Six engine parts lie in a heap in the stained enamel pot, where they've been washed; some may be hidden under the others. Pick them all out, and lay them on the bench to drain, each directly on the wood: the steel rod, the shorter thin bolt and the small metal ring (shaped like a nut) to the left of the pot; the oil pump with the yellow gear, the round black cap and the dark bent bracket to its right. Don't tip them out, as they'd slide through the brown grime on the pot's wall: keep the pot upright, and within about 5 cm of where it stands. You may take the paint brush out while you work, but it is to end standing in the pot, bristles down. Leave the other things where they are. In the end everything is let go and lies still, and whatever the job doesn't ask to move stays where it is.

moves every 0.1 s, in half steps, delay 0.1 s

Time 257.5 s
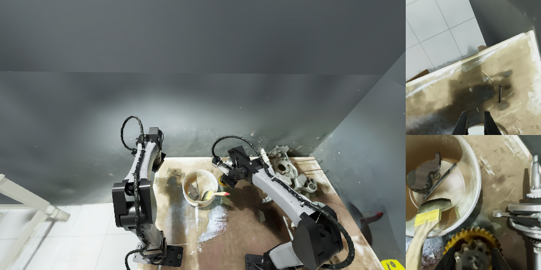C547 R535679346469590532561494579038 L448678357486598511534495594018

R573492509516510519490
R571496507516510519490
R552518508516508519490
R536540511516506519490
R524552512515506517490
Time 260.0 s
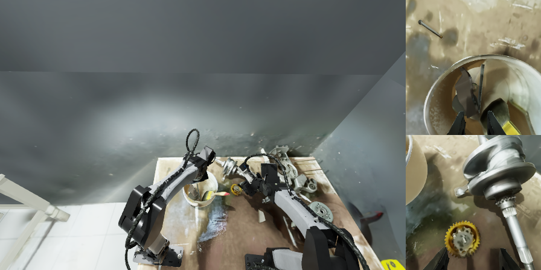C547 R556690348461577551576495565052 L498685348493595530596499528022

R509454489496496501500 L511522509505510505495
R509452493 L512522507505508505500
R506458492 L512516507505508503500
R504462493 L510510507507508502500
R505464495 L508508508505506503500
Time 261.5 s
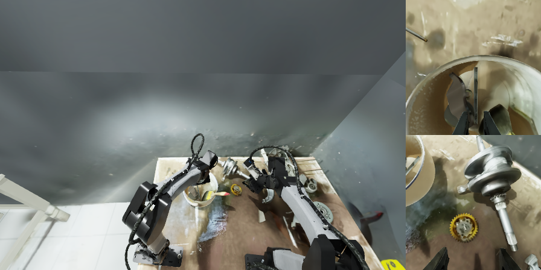C547 R559679347460578549575497566052 L500691349493595532598500521017

R500488500 L501498502
R500496500
hold
hold
hold
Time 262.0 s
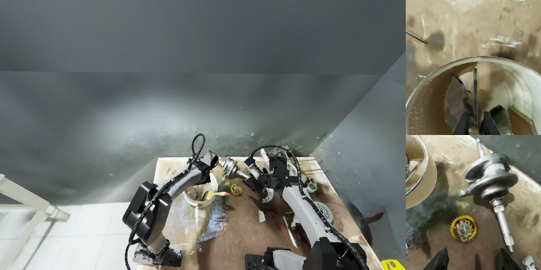C547 R559678347460577549575497566052 L500691350493594533598501520017

hold
L499528504
L499558511
L497574513
L501582520
L503580526
L504554528507498496500
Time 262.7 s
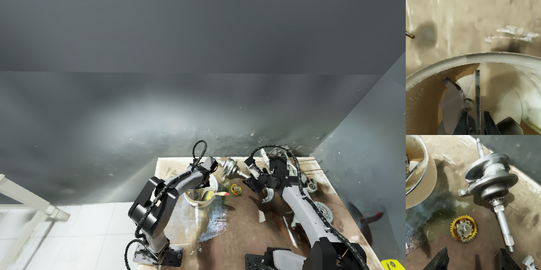C547 R559678347460577549575497566052 L500705350491595531598503519017

L501542525507496496500
L503530524507496494500
L500520521505498496500
L495516512
L496506507
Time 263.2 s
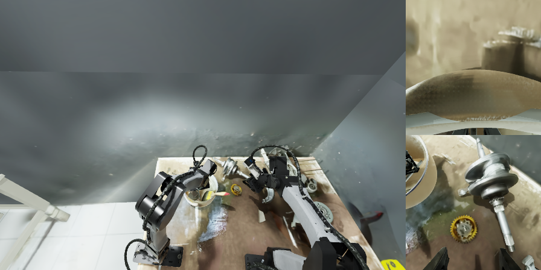C547 R559678347460577549575497566052 L501711352492594533598501519017

L495504505
L495504504
L492504502
L492512500
L494518500
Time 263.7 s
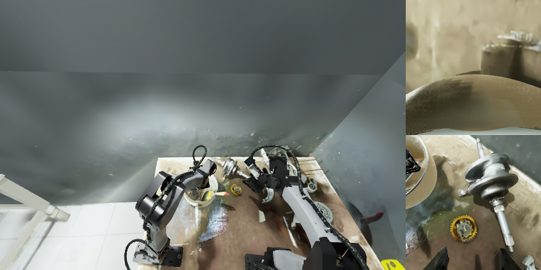C547 R559678347460577549575497566052 L500711353493594534598501520017

L497516497
L499510498
L499510496498500501483
L498510494496500501483
L500510494496500499495
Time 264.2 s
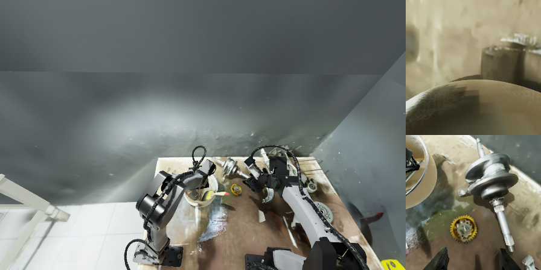C547 R559678347460577549575497566052 L500712354492593535598501520006

L500510494496500499495
L500510494496500499495
L500494492
L501480489
L503454487
L504430484
L507394481
L510364483
L507348488
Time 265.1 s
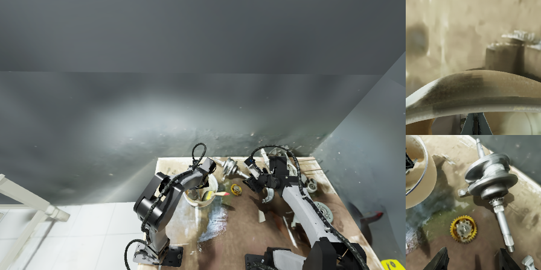C547 R559678347460577549575497566052 L500701352492594533598502520006

L506350486
L500392485
L497432482
L497462480
L501466487
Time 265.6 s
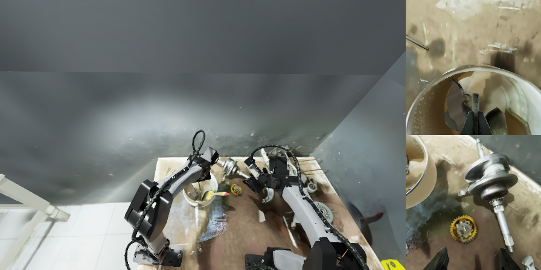C547 R559678347460577549575497566052 L500689351491595531598503520006

L505464495505498496495
L508464498507498496495
L509464502509498495495
L505470505509498495495
L501484504506498498495
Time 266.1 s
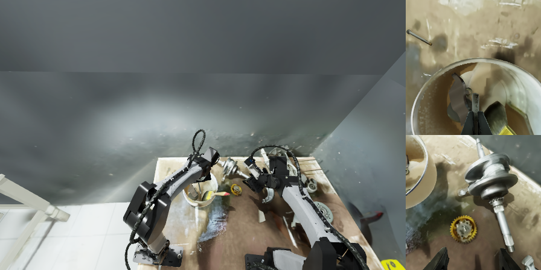C547 R559678347460577549575497566052 L501685350493594533598501520006

L499496502
L497502503
hold
hold
hold
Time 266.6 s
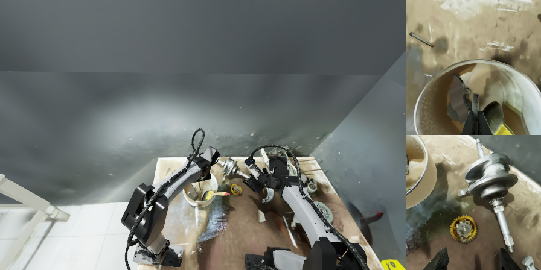C547 R559678347460577549575497566052 L501684350492594534598501521006

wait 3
L501504502
hold
L472506504500496500495
R499500498 L441510506498490501495
R499498498 L416514505498486501495
L403514502498486499495
L407508501499488498495
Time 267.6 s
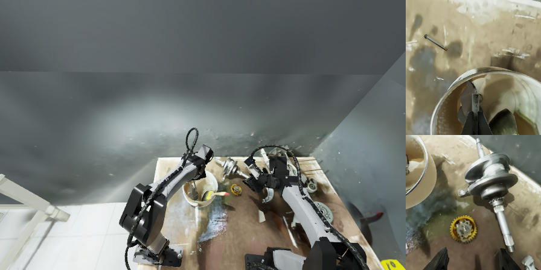C547 R559678347460577549575497566052 L489686352487594532596503529006

L416506503501490496495
L418510502501490496495
L419512500500492494495
L419512500500492494495
L424520502500492494495
